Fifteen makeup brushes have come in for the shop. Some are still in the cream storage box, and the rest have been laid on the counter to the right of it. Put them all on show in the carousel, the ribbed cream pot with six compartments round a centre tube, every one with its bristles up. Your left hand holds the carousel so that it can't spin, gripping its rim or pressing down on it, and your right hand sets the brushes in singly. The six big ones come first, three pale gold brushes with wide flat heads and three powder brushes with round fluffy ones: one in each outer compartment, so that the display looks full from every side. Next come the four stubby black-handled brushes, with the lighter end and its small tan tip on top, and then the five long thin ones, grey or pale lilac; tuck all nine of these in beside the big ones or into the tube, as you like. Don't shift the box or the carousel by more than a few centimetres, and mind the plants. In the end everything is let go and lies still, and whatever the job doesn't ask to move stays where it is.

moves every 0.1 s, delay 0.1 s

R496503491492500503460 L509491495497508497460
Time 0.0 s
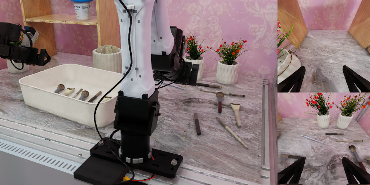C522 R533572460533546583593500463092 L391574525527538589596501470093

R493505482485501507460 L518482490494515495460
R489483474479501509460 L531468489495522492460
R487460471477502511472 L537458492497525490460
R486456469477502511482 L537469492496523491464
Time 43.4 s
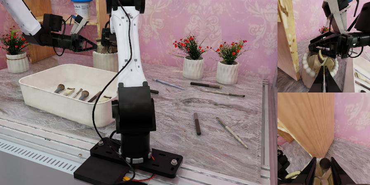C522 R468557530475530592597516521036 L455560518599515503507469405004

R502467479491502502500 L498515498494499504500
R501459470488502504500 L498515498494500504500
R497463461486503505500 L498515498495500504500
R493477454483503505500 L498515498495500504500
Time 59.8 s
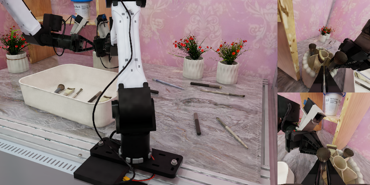C522 R457557513446515583582490556014 L455560518599515503507469405004

R498501499 L498515498494500504500
R498501499 L498515498494500504500
L498515498495500503500
L498515498495500504500
R500501499499500500522 L498515498495500504500
R500501499499500500522 L498515498494500504500
R501501501499501500513 L498515498495500504500
R502501502 L498515498495500504500
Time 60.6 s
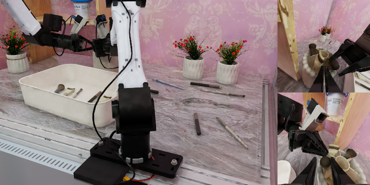C522 R456557512444515581581490558036 L455560518599515503507469405004

R503501502 L498515498494500504500
R503501502 L498515498494500504500
R506492497495504501500 L498515498495500503500
R508484493491506502500 L498515498495500504500
R512481483484509504500 L498515498495500504500
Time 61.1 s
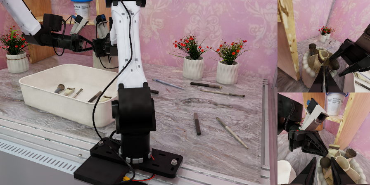C522 R456558511445518582582491557036 L455560518599515503507469405004

R513479475481511506500 L498515498495500504500
R512480469480513508500 L498515498494500504500
R512483467480514508500 L498515498494500504500
R509490464479515508500 L498515498494500504500
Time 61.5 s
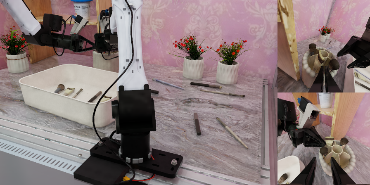C522 R462555503456535583589506545036 L455560518599515503507469405004

R507495462479515508500 L498515498494500504500
R508498462479516507500 L498515498494500504500
R509499461479516507500 L498515498495500504500
R509500461480517506506 L498515498495500503500
